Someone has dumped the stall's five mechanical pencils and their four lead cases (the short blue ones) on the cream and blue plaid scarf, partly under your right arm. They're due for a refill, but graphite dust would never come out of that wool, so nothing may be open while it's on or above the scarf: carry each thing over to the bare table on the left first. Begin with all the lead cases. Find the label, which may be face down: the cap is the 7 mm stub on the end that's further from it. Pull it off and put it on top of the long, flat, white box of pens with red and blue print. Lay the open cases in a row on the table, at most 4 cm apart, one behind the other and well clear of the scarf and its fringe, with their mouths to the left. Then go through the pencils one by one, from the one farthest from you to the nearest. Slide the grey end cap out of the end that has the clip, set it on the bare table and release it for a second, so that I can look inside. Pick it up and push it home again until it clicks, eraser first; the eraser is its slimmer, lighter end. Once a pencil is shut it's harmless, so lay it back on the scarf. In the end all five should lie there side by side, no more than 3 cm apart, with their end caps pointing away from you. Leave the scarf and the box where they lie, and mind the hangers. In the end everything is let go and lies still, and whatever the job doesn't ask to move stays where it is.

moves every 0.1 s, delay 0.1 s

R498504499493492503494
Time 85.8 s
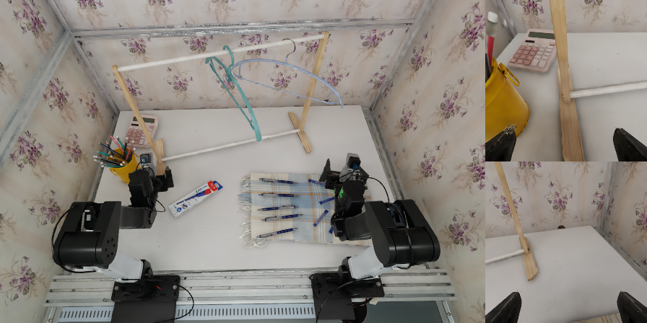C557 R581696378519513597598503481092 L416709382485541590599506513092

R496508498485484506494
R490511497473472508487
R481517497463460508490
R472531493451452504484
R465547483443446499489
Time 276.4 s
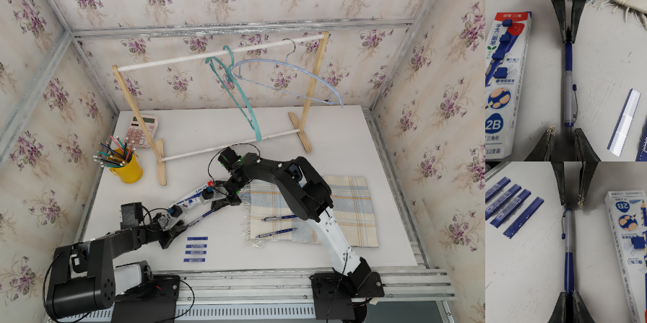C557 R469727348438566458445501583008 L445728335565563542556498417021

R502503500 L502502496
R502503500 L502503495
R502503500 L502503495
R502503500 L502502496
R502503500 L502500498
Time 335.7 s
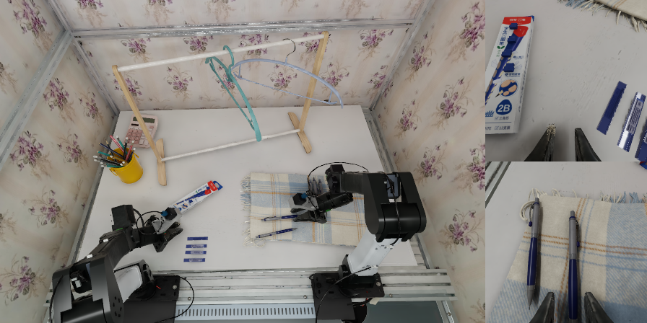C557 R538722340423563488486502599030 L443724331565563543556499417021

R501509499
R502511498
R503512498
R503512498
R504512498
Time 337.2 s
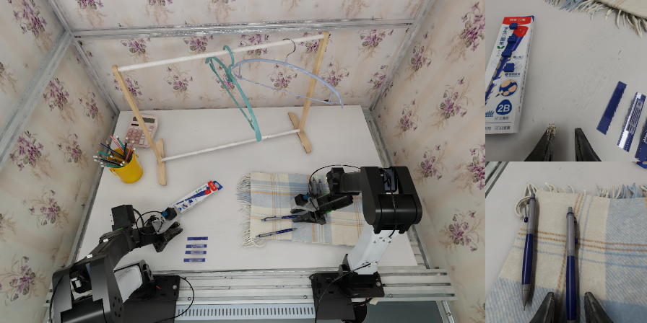C557 R539725340420559488487503599030 L443724331565563543556499417021

R501501500501500499471
R502502499500500499489
R502502499500500499493
R502502499500500499493
R501502499500500499493
R501492498
R501482496
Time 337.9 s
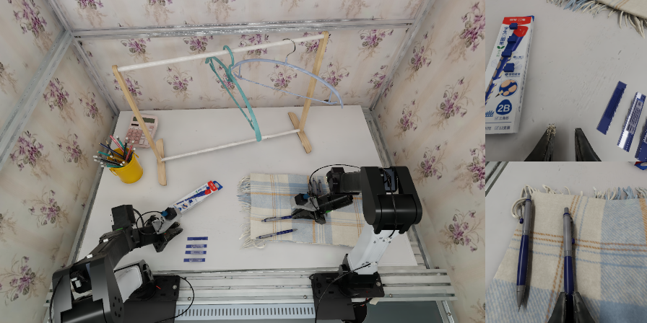C557 R539725341420559489487502599008 L443724331565563543556499417021

R501473495
R500467495
R499476496
R499485498497500501493
R482492499497500501493
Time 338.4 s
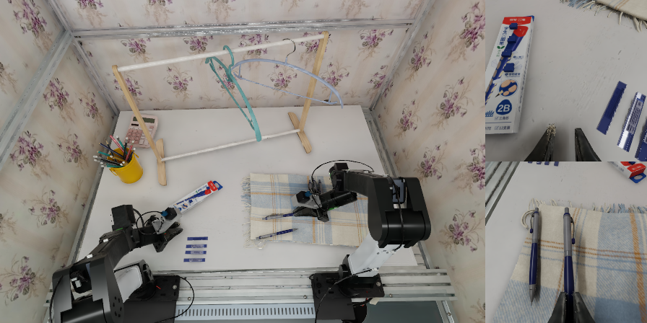C557 R539717340421560490487500599008 L443724331565563543556499417021

R466493501
R441493505499499501493
R425494509500499501493
R417498517500496500493
R414501526501492499493
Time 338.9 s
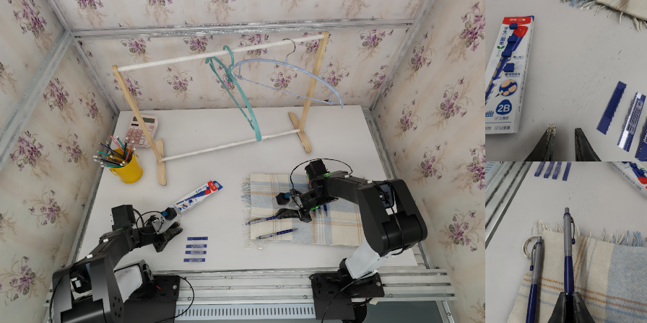C557 R518716336424562480477503597008 L443724331565563543556499417021

R413505536502488497493
R413508536503484496493
R417509528504481496493
R422512519502479494493
R442518506500483494493
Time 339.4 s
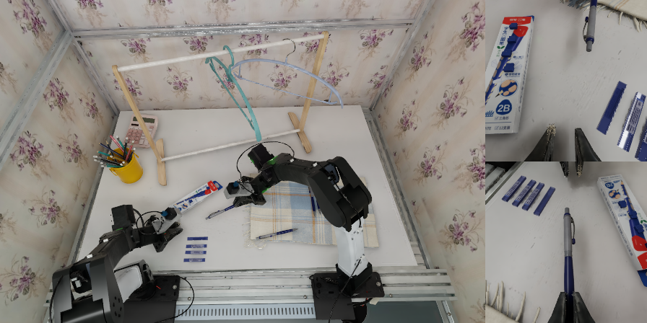C557 R482718351433567468455498589008 L443724331565563543556499417021

R458524495499487495493
R482526487497493495493
R491525489497496497493
R494520495
R495517499
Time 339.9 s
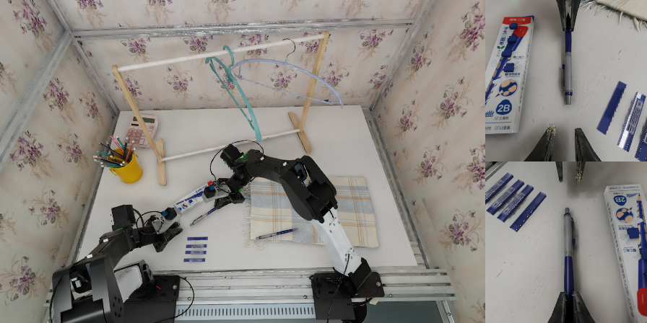C557 R472725349440570460446502584008 L443724331565563543556499417021

R495515499 L508502505
R495515499 L516505510
R496515499 L513504511
R496515499 L503501513501496500500
R496514499 L495497514503495501500
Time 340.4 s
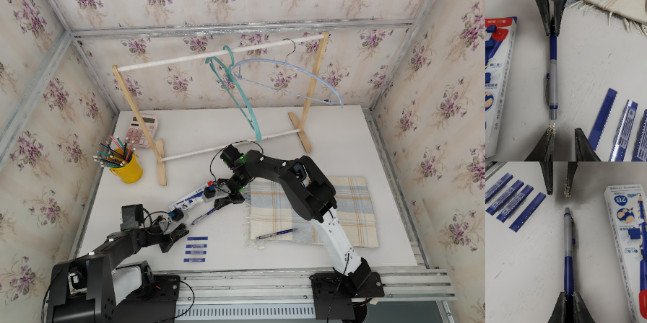C557 R472725349440569460446502584008 L448726331567563539553497415021

R497515499 L496498509503497501500
R498513499 L496499506502498501500
R500512499 L497499505
R500509500502500498493 L497500504
R501508500502500497493 L498500503
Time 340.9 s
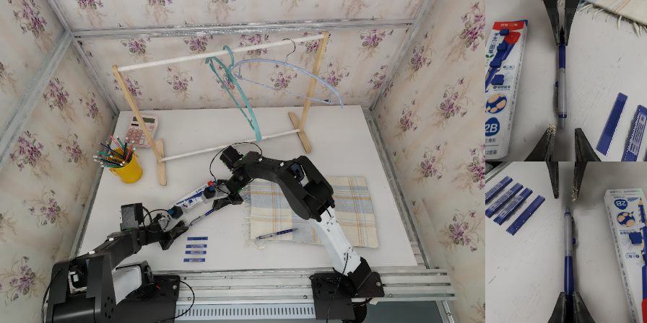C557 R470726349438566458445501584008 L447725333566562542555498416021

R502508500502501496493 L499500502
R503508500501501496493
R504507500501501496493
R504507500501501496493
R504507500501501497493
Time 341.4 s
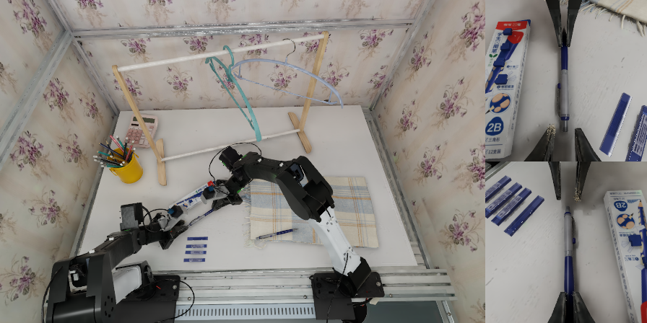C557 R470727349438566458445500583008 L447725334566562543555499417021

R504507500501501497493 L502501500
R504507500501501496493 L505503500
R505507500500501496493 L505504500
R505507500500501496493 L505506499499499500500
R504507500501501497493 L502506501
R504506500501501497493 L502506502
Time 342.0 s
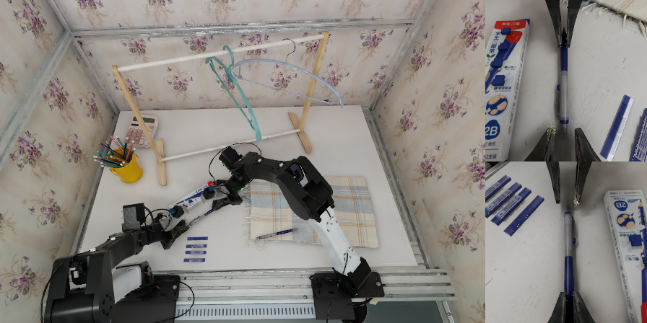C557 R470727349438567459445500583008 L448727334565562543556499417021

R504507500501501497493 L501506503
R505507500500501496493 L501504502
R505507500500501496493 L501502501
R505507500500501496493
R504506500501501497493 L502501498
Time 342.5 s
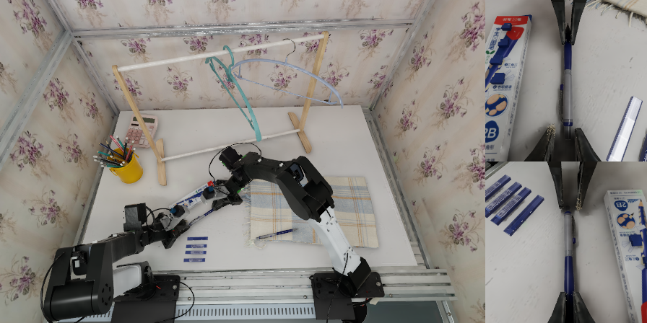C557 R470727349438567459445500583008 L447728335565562544557499418021

R504506500501501497493 L502502497
R504506500501501497493 L502502497
R504506500500501497493 L501501498
R505506500500501497493
R505506500500501497493
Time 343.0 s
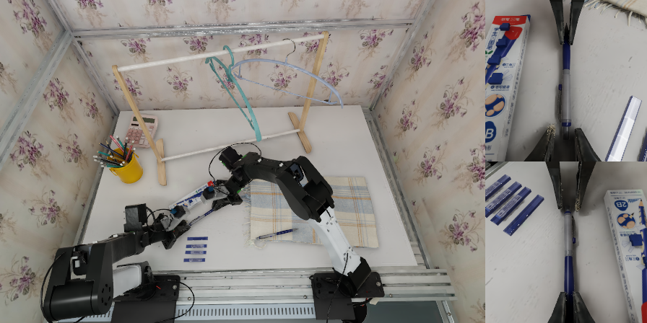C557 R470727349438567459445500583008 L448728335565563543557499418021

R504506500500501497493 L501500499
R504506500500501497493 L502500499
R504506500500501497493
R504506500500501497493
R504506500500501497493
R504506500500501497493
R504506500500501497493 L499499501501500500495
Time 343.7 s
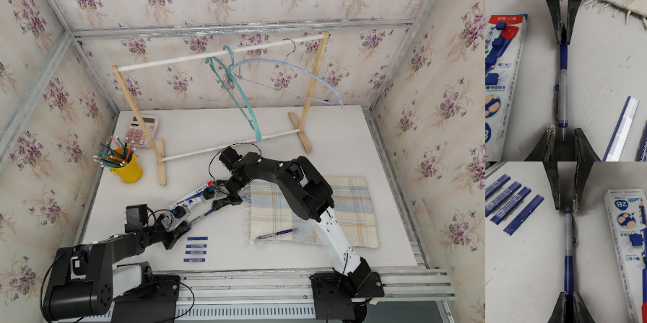C557 R470727349438567459445500583008 L448728334565563543556498417021

R504506500500501497493 L500499501501500500495
R504505500 L500499501501500500493
R504505500 L500499500501500500493
R504505500 L500499500500500500494
R504505500 L500500500500500500495
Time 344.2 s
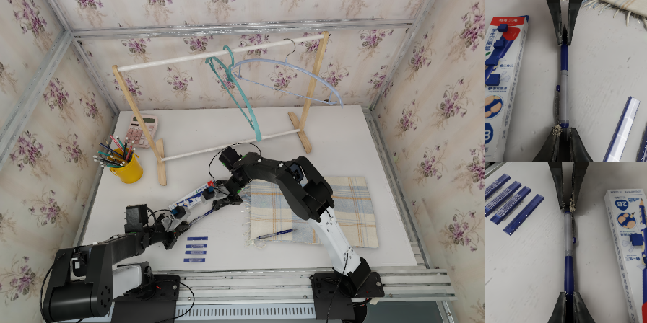C557 R470727349438567459445500583008 L448728335565562544556499417010

R504505500 L500500500500500500495
R504505500 L500500500499500500495
R504505500 L500500500499500500495
R504505500
R504505501
R504505500 L496501497499500500506
R504505500 L493501495
R504505500 L491501492
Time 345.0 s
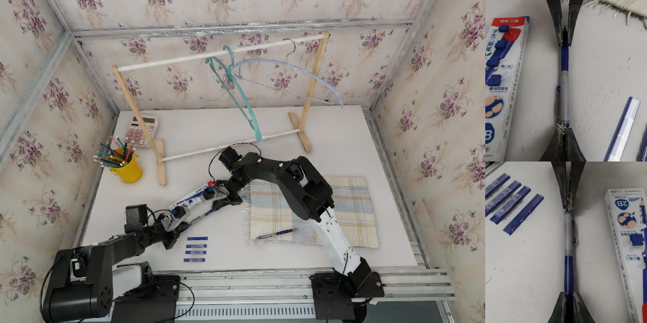C557 R470727349438567459445500583008 L448728334565562544557499418005

R504505500 L491501492
R504505500 L492501493
R504505500 L493500494501503501500
R504505500 L493500493501503501500
R504505500 L494501492500503500500
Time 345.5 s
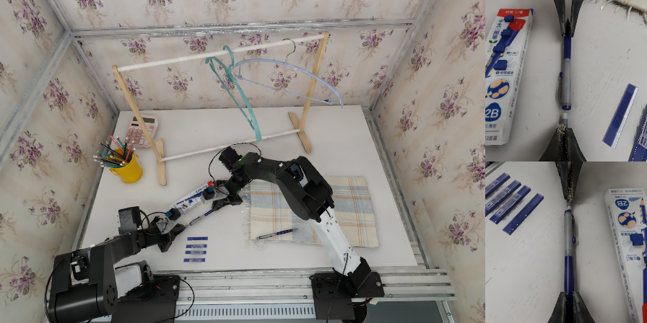C557 R470727349438567459445500583008 L444728333564562545558499418005

R504505500 L497500493500503500500
R504504500 L500500495500503500500
R504504500 L501500496
R504504500 L501500497
R504504500 L501500497
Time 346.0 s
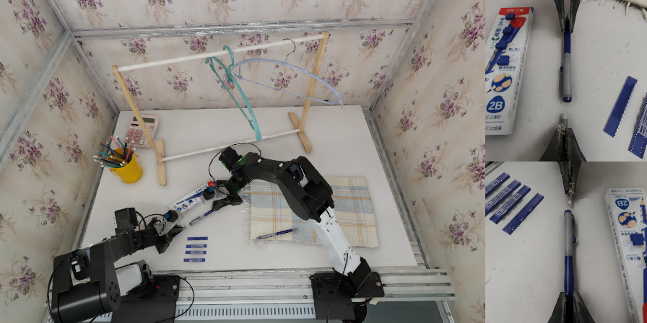C557 R470727349438567459445500583008 L443728332564562545556501417005

R504504500 L501500498
R504504500
R504504500
R504504500
R504504500
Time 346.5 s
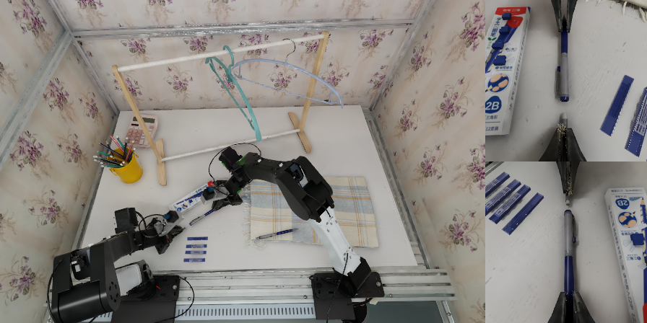C557 R470727349438567459445500583008 L443728331565562543556500417005

R503504500
R503504500
R503504500501501497493 L500500500500500500515
R504504500501501495493 L499500500500500500515
R504504500501501495493 L499500500500500500510
R504503500501501495493
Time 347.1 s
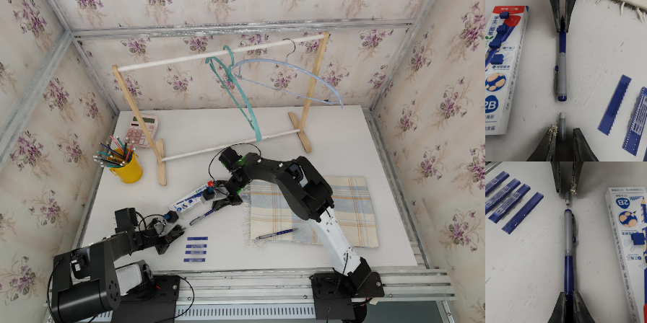C557 R470728349439568459445500583008 L443728331566562543556499417019

R504503501501501496493 L499499502
R503502500501501496493 L499499502
R503502500500501496493 L499500502
R503502500500501497493 L499499502
R503501500500501497493
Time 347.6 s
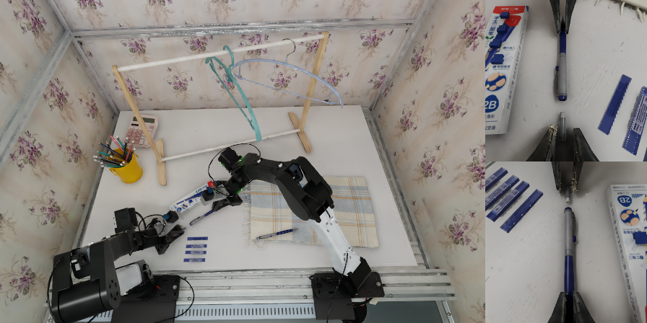C557 R470728349439569460445500583008 L443728331566562543555499417019

R503501500500501497493
R503501500500501497493
R503501500500501497493
R503501500500501497493
R503501500500501497493
R503501501
R503501500500501497493
R503501500
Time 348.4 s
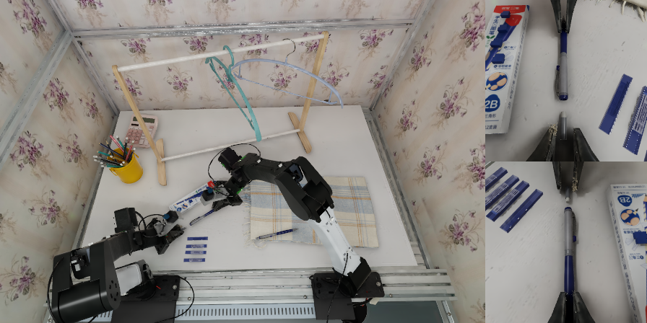C557 R470728349440569460445500583008 L443728331565563543556499417019

R503501500
R503501500
R503501500
R503501501 L500500500500500500495
R503501500 L500500500500500500495
R503501500 L500500500500500500493
R503501500 L500500500500500500494
R503501500 L500500500500500500495
R503501500 L500500500500500500495
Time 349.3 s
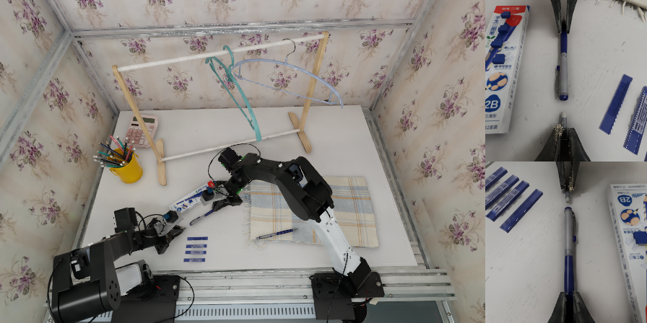C557 R470728349440569460445500583008 L443728331565563543556499417007

R503501501 L500500500500500500495
R503501500 L500500500500500500495
R503501500
R503501500
R503501500 L500497500496500505506
R503501500 L499493500492500511500
R503501500 L499493500488500517500
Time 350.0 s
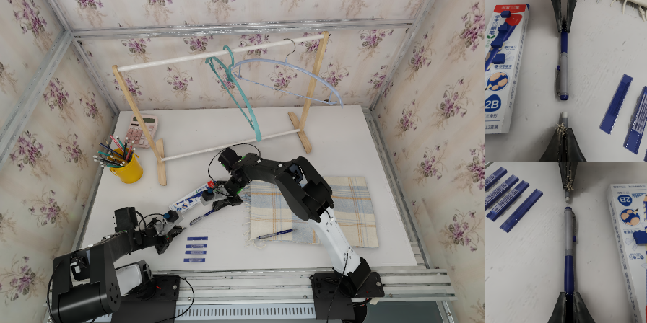C557 R470728349440569460445500583008 L443727332563565542554501416005

R503501500 L498498498483498520500
R503501500 L496505493479495522500
R503501500 L493508493478493524500
R503501501 L492508494483493519500
R503501500 L492509496488493512500
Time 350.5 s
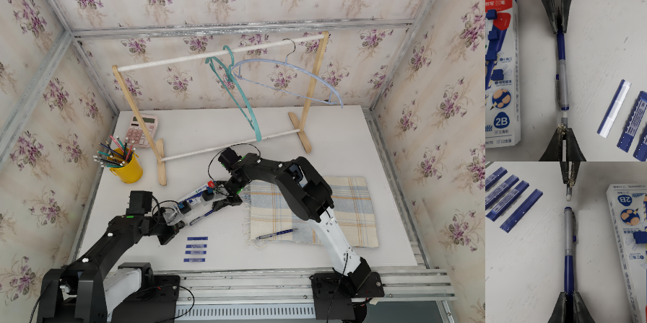C557 R470728349440569460445500583008 L445723333546584528551501414005

R503501500 L493509496492494507500
R503501500 L497507498495495504500
R503501500 L500504502498497503500
R503501500 L502502504
R503501500 L501501505
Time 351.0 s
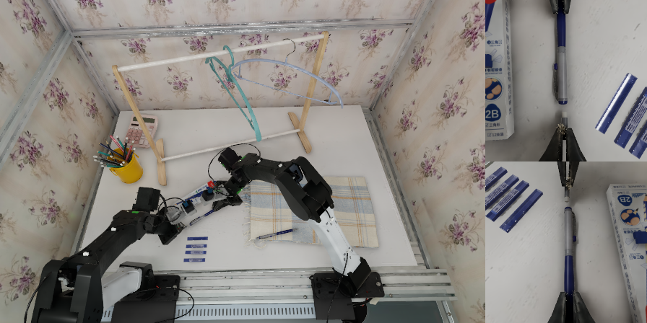C557 R470728349440569460445500583008 L444725331539589524555498416005

R503501500 L500500505
R503501500 L499500505
R503501500 L499500505
R503501500 L500500505
R503501500 L500500504
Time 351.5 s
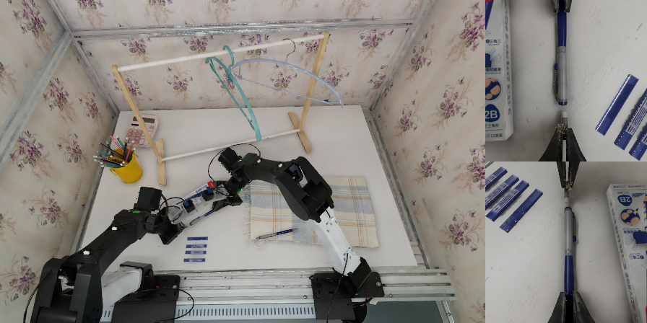C557 R470728349440569460445500583008 L444726332538589524556499417005

R503501500 L500500503
R503501500
R503501500
R503501500
R503501500
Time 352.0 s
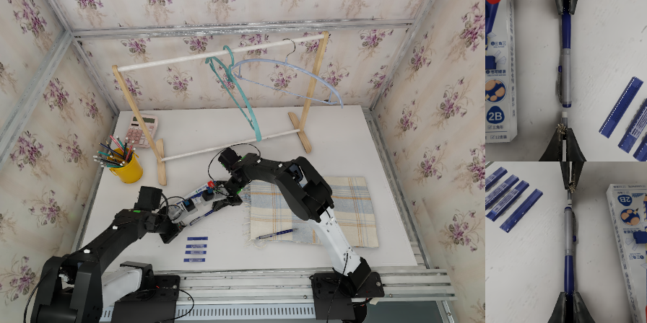C557 R470728349440569460445500583008 L444726333538589525556500417005

R503501501
R503501500 L501500500
R503501500 L502500501
R503501500 L503500501
R503501500 L503500502
R503501500 L502500502
R503501500 L502499503
R503501500 L502500502
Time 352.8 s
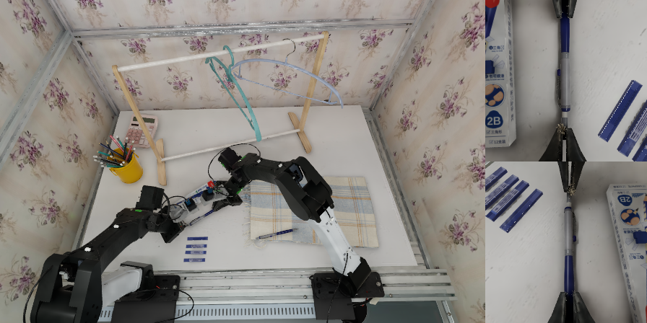C557 R470728349440569460445500583008 L445726333538589525556499417005

R503501500 L503499503
R503501501 L503499503
R503501500 L502499503
R503501500 L501498502
R503501500 L501498502
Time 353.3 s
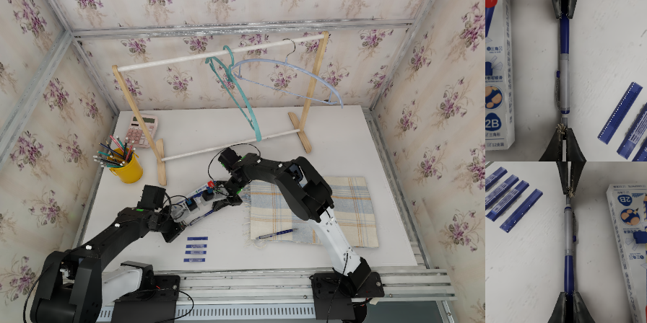C557 R470728349440569460445500583008 L446726333538589524556499417005

R503501500 L501498502
R503501500 L501498502
R503501501 L501498502
R503501501 L501498502
R503501500 L501498502
R503501500 L501498502
R503501500 L501498502
R503501500 L501499502
R503501500 L501499502
R503501500 L500498502
R503501500 L500499502
R503501500 L500499502
R503501500 L500499502
R503501500 L500499502
R503501500
R503501500 L501499501
R503501500 L501499501
R503501500 L501499501
R503501500
R503501500
R503501500
R503501500 L501503499501500497500
R503501500 L500506496503500494500
R503501500 L501509494504500492500
R503501500 L501511493504501492500
R503501500 L501511492502502494500
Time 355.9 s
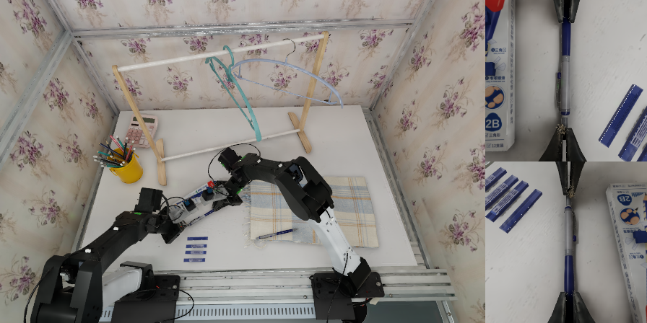C557 R470728349440569460445500584008 L446726334543585529557499418005

R503501500 L501510492501502494500
R503501500 L500510491502501494500
R503501500 L500510491503501493500
R503501500 L501510491503501492500
R503501500 L501509492502501494500
